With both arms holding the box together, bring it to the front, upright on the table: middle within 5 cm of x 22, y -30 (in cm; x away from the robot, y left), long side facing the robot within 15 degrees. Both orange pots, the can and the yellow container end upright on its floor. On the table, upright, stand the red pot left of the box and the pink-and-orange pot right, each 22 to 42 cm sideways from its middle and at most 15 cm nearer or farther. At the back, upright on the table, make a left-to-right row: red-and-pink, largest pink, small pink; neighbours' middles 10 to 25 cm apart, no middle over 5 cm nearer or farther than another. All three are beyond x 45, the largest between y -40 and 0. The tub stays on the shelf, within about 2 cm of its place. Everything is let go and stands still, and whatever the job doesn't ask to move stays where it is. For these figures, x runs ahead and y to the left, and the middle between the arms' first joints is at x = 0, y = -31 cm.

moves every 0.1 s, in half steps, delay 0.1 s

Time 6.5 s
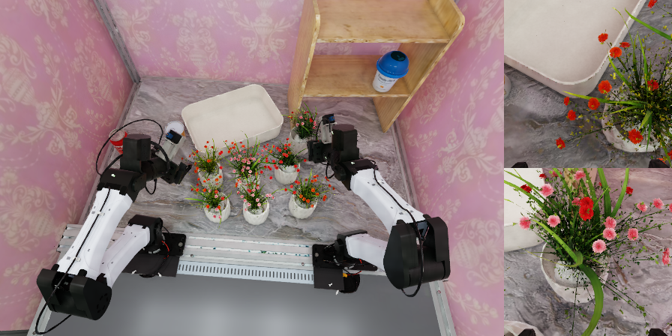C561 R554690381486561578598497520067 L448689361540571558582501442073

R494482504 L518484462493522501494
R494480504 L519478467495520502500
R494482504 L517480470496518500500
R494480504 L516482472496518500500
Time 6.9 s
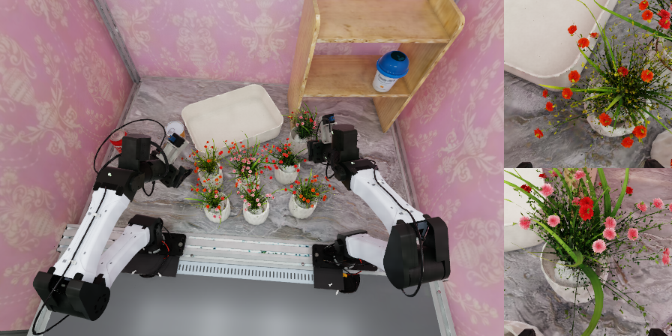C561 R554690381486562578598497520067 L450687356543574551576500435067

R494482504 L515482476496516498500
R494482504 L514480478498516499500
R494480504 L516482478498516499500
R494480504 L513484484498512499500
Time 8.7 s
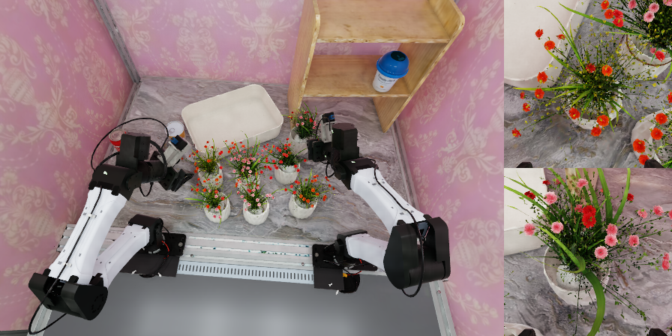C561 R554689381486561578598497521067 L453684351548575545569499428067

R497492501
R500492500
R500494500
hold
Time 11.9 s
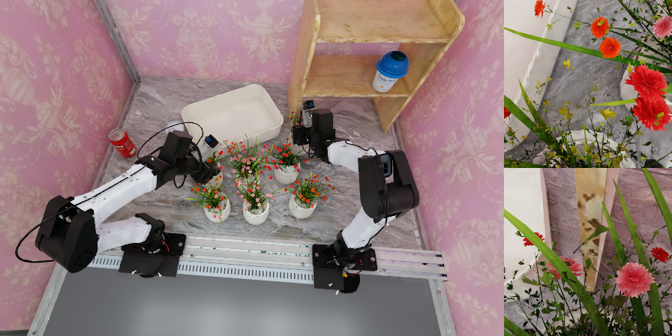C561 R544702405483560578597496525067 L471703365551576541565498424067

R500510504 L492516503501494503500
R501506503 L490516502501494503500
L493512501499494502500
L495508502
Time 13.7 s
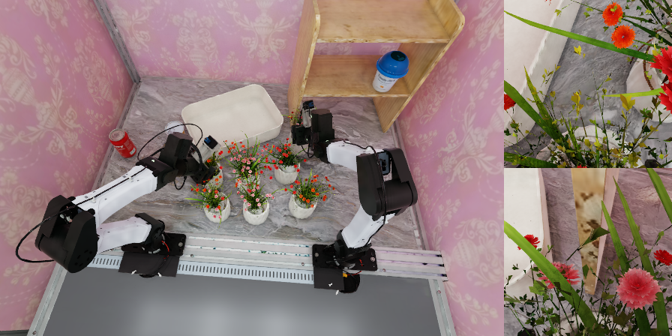C561 R544703406483560578597497524058 L470704365549576542567498426058

R501502498501498498460 L500502500500500500460
R502504496498498499472 L498502499499500502471
R502504496498498499482 L498502499499500502482
R500504496498498499482 L498502499499500502481
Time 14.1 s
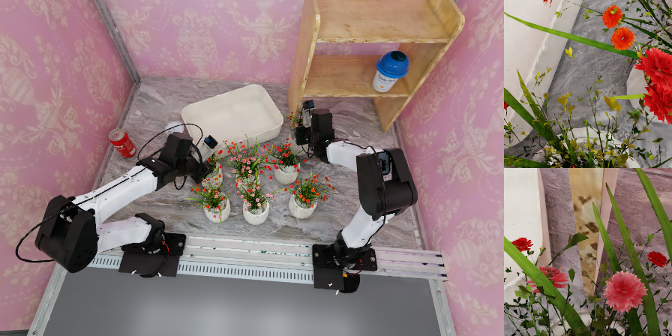C561 R544703407483560578597497524019 L470704365549576543567499426019

R502504496498498499482 L498502499499500502481
R500460489 L498456499
R499418482 L498410499
R499376476 L500364500
R497336477 L506328507507500494490
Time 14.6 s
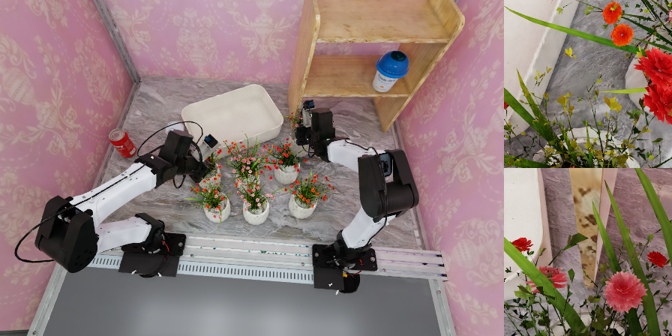C561 R545702404484564575597497524019 L469701365546579540567498426019

R495352491512498503490 L505368504509500493490
R509360478512502503490 L497392523504492495490
R529378458506504501490 L491408542498484499490
R549404443504510500490 L491418572500478500490
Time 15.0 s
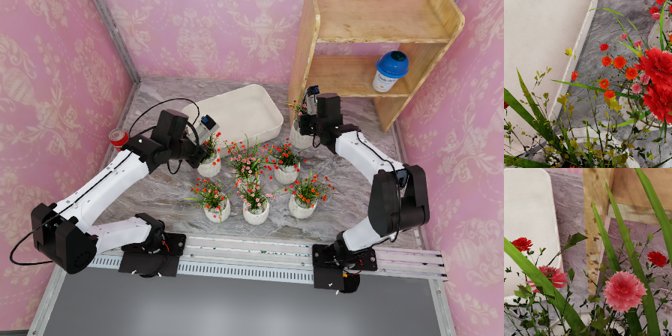C561 R544684402483563576597497524019 L470682367547578542568498427019

R560410441510512502490 L490428594509474495490
R572424444513516501490 L486452598509470495490
R556450461510512502490 L489466571509478495490
R553470457506512501490 L494458580513478495490
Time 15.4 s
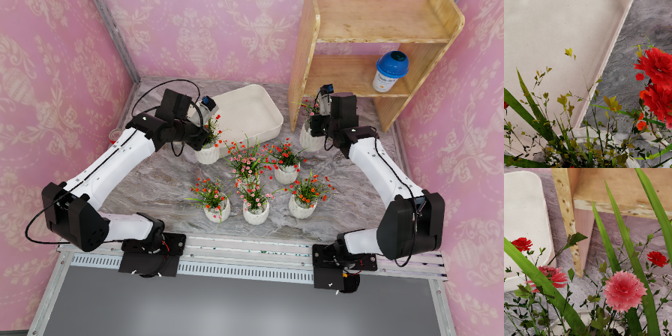C561 R552674393487562577598496519019 L469678379539581544576497436019

R556476455506514501490 L494448591517478492490
R568472444508516501490 L494442611519474491490
R550462459511512500490 L495444593519480491490
R550458460513512501490 L495446592519480491490
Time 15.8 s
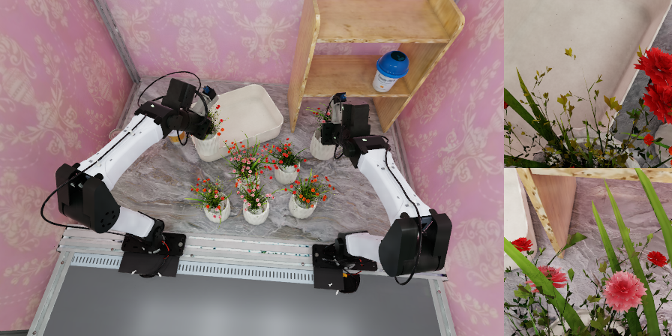C561 R561676386494565576599496511019 L468679390534582546583497444019

R550464459513514501490 L494446595518480493490
R564472447511518500490 L494446611518478493490
R550470459511514500490 L494448591520482493490
R548468460511514500490 L490448589520482493490
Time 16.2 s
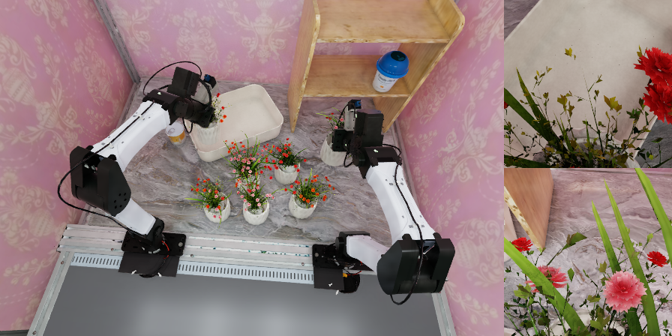C561 R570674379501564577600496502019 L468679402530582549587498451019

R551470457511516500490 L490446594518482493490
R562476446509520499490 L489444613518480493490
R545474456509514499490 L487450590518482494490
R537488464509512499490 L486462583515482496490
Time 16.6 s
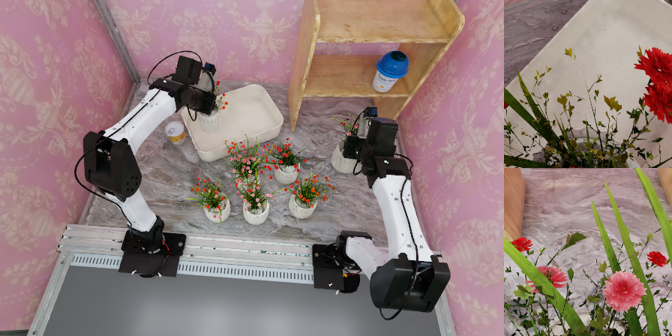C561 R579674372510563577599496491019 L467678414526581553591498458019

R537506466509512499490 L487468586515482496490
R543518460507516499490 L488468604515482496490
R531528474510510498490 L484496587515484496490
R515536491515504496490 L484520563515488496490
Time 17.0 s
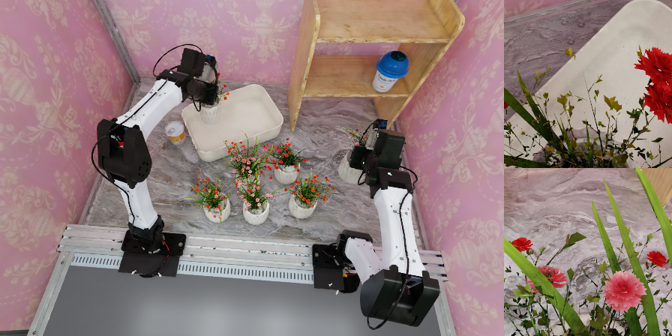C561 R586680365516565574598497482019 L467681426522581554593498464019

R505530504515500496490 L487520540515490496490
R505528513518498494490 L493532532515494496490
R506512522524498495490 L495534533517494496490
R505510524527498494490 L495532533518496494490
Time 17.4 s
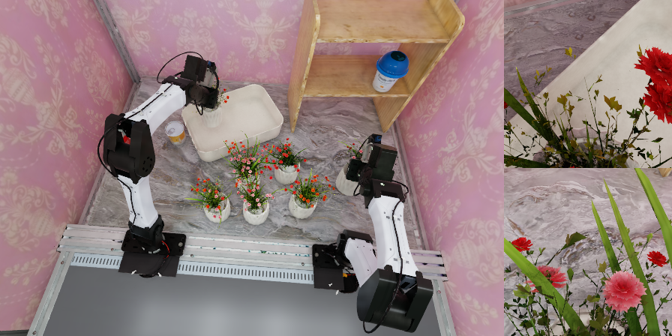C561 R586693362517569571598496480019 L465691428520582554594498467019

R506492522524498495490 L495510533518496494490
R505480524524498495490 L496498535519496495490
R505474528525498493490 L497488538520496493490
R505484524522498494490 L496492535519496495490
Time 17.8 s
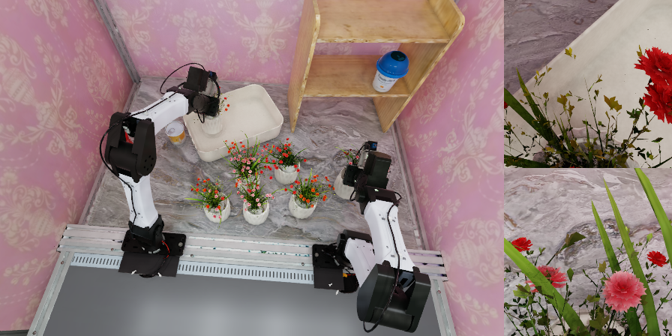C561 R586700361517568571598496480019 L465699428520582553595498467019

R505490519519498495490 L496496531517496496490
R505486519519498497490 L494496528515496496490
R504480521519498495490 L493492527515496496490
R503486519515498496490 L494488528515496496490
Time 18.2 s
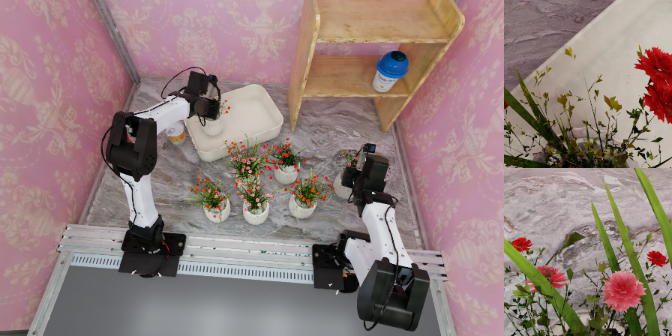C561 R586703362517565574598496480019 L465703429520581555595499468019

R503490514512498497490 L493492525512498497490
R502496510510498498490 L492498523510498498490
R501496507510498498490 L491498520510498498490
R500496504507498499490 L492498518507498499490
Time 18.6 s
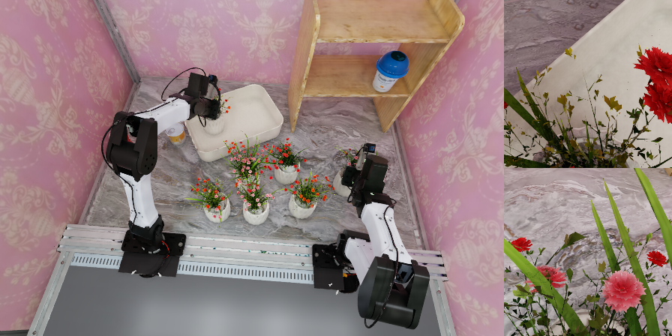C561 R587703364518562576598497480019 L466703430521579558595498468019

R501496503 L491496516507498499490
R500496500 L489496515
R500496500 L489496515
R500496500 L490496513
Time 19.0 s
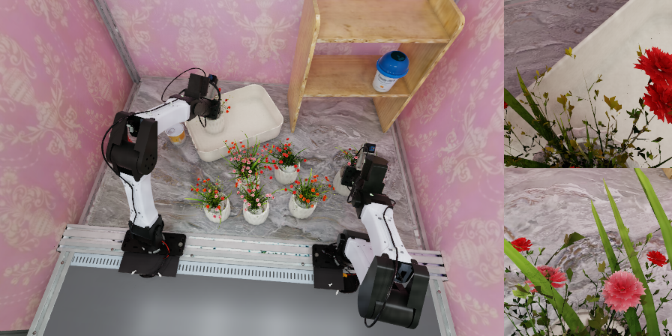C561 R587703365518561577598497480019 L466703431521578559595498468019

R500496500 L490496513
R500496500 L490496513
R500496500 L490496513
R500496500 L490496513
R500496500 L490496513
R500496500 L493496510
R502496501 L497496507
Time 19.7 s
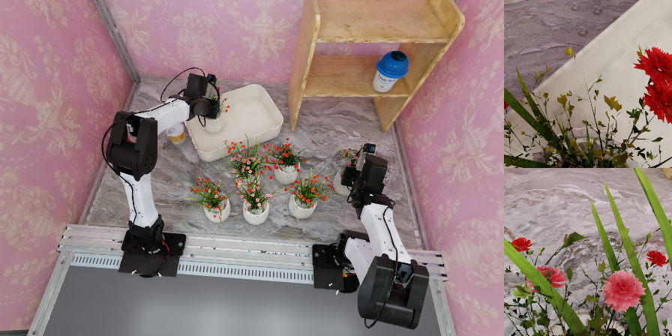C561 R587703365518561578598497480019 L465703432521577560595498469019

R502496501 L500496504
R502496501 L500496504
R502496501 L501496503
R500496500 L500496504
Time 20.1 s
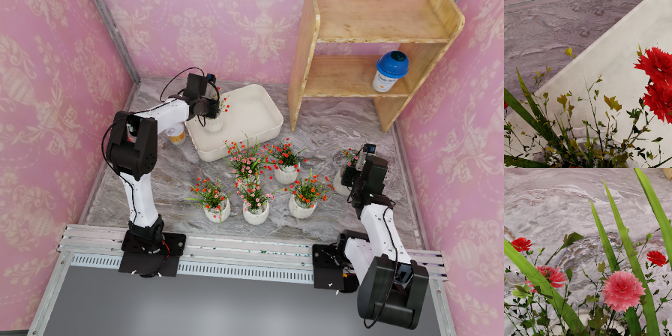C561 R587703365517560578598497481019 L465703432521577560595498469019

R502496501 L499496502
R502496501 L501496503
R502496501 L499496502
L499496502
R502496501 L499496502
R502496501 L501496503
L501496503
L499496502
L499496502
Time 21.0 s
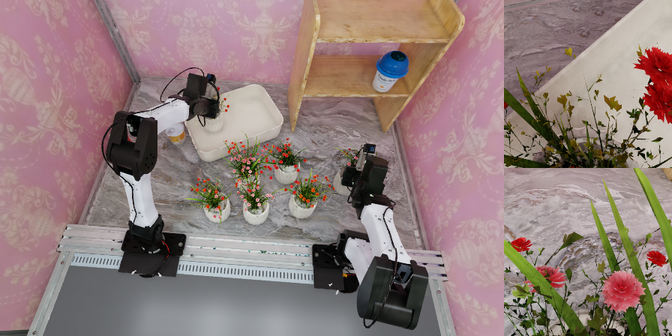C561 R587703365517560578598496481019 L465703432521577560595498469019

R499496502500500500540 L499496502500500500539
R499496502500500500540 L501496503500500500539
R499498502500500500530 L499498502500500500529
hold
hold
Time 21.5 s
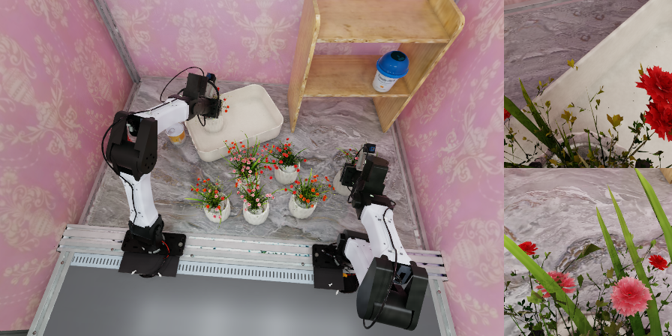C561 R587702365517560578598496481057 L465703433521576562595498469057

L499502497
L500504496
R491468470 L493466471
R486434442 L485428448
R462406427497494501500 L503400421497508501500
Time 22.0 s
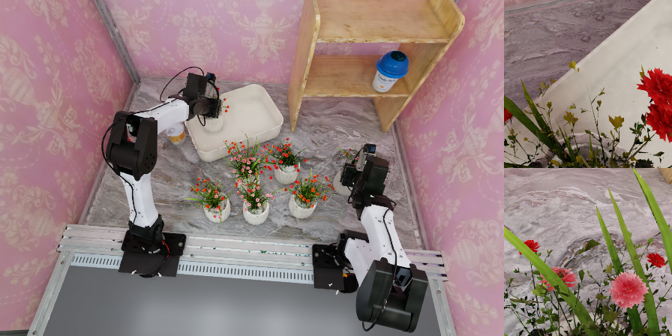C561 R587702364517560578598496481057 L465703433521576562595498469057

R441412425491486501500 L526380404500516500500
R426460434477478503500 L547410400500524500500
R428502441468476504500 L565456399495532502500
R440514448469480502500 L564492408489534504500
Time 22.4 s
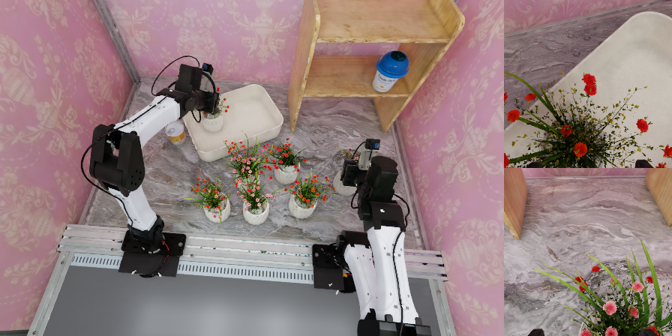C561 R577679356509551585600495493057 L467683423525572565593499464057

R439514459476476501500 L561510409488538503500
R437510469481474498500 L563506409493544501500
R453512478486480498500 L554500421496538500500
R450512479486476498500 L558494420499542497500
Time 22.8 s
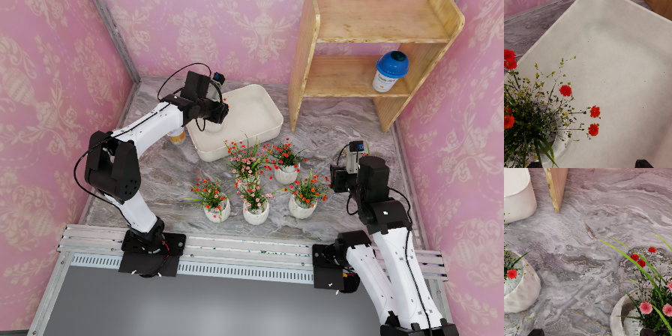C561 R565679351494559581599495511057 L476685412534575557586499449057

R447512477487474499500 L563492418499546497500
R452510479489476500500 L555494428499540497500
R447510475490472498500 L560492426502542496505
R443508471490470498500 L563494420502544496505
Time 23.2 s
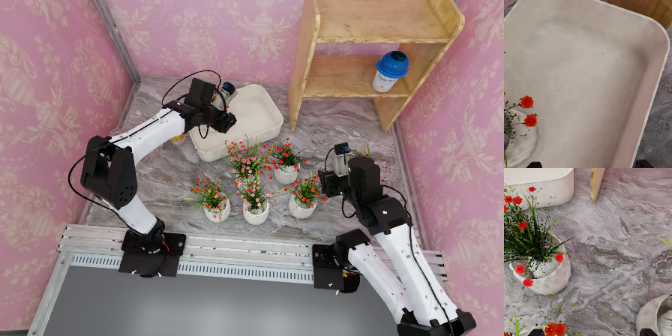C561 R556680348482562577596495527057 L484686402544575550576499435058

R450508474490474498500 L552494429502540496500
R448508469490472498505 L558490427502542494500
R447508466491470496505 L561488424503546493500
R457506468491474496500 L553488433502540494500
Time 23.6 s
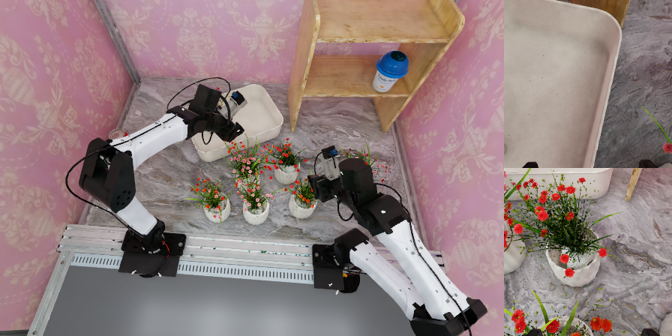C561 R547681344470564571590495543060 L492687394552574542563499423061

R455508463491472496500 L558488425501544494500
R453508458491468496500 L560490421501546494500
R457508462491472496500 L550492430501540494500
R458508456492470494500 L553496423501542494500
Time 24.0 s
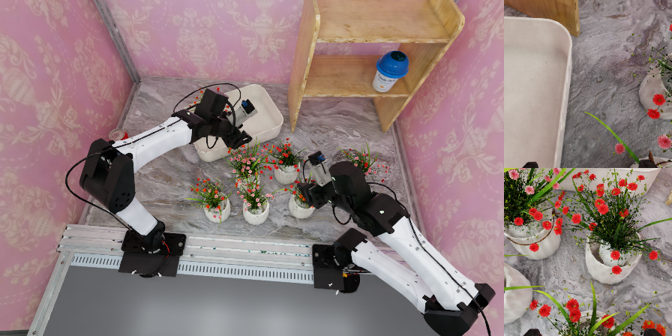C561 R539681339459565563581495558062 L500687385560573532548499412061

R454508450492466494500 L554498419500546496500
R461508455492470494500 L548496429500540496500
R462508456492470492500 L551498426498542495505
R464508456492470492500 L548502429497540497505
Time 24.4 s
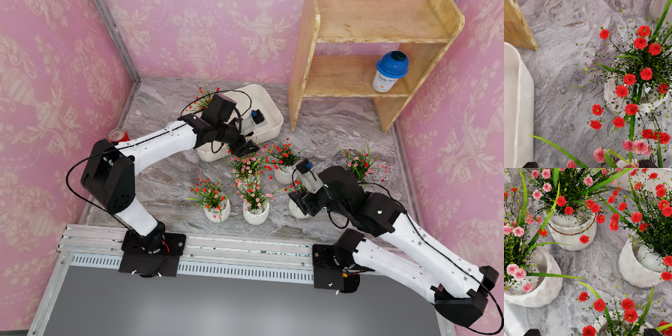C561 R532682332450567554571496571062 L507687376566571522532500405062

R461508453492468492500 L547504431497540497500
R464506463494474493505 L536504446494530498500
R467506471494480493505 L520498463494520498500
R471504477495482496500 L511492474494512498500
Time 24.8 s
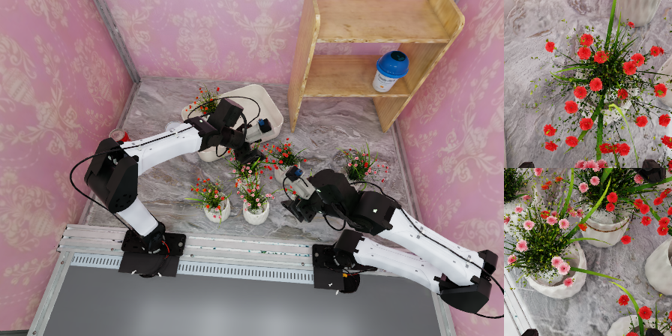C561 R527682327444569546560495580064 L512688370569571513519500402065

R475500483497486497500 L509490478496510498500
R478496486498488499500 L509490478496510498500
R476494485500488500500 L509492478496510498500
R477494488499490502500 L509492478494510498500
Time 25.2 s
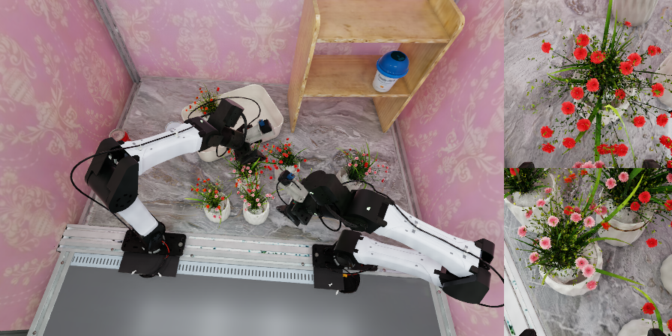C561 R523684324443572540553495584066 L513688369570571512517500401065

R477494488497490501500 L509492478494508498500
R479494489498490499500 L509492478494508498500
R482492490499492502500 L509492480494508498500
R489492491499494502500 L509492480494508498500
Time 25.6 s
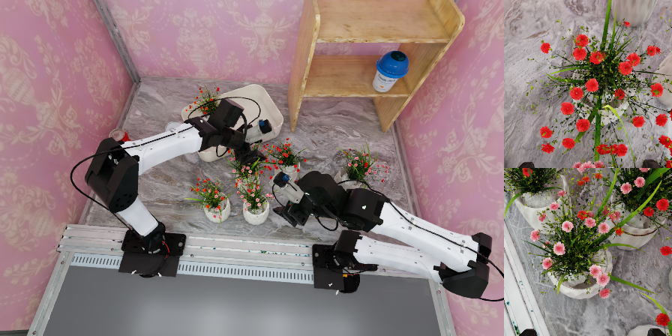C561 R520684323442573537550495586066 L513688369570571512517500401065

R494494493 L509492480494508498500
R494496493 L509492480494508498500
R494494493 L509492478494508498500
R494496493 L508492482496508498500
